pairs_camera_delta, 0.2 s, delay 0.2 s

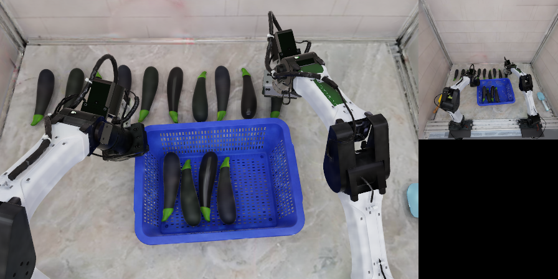R 192 -140 1019, 4 4 100, -99 -9 4, 39. L -157 20 862, 35 18 92, -93 22 31, 13. Camera 883, 0 -43 -90

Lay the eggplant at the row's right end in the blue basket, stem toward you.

R: position x=-1 y=-46 z=-99 rotation rx=+5.3 ry=+0.3 rz=-0.2 grip=-6 | L: rotation rx=+0.0 ry=+0.1 rz=+0.0 grip=-6
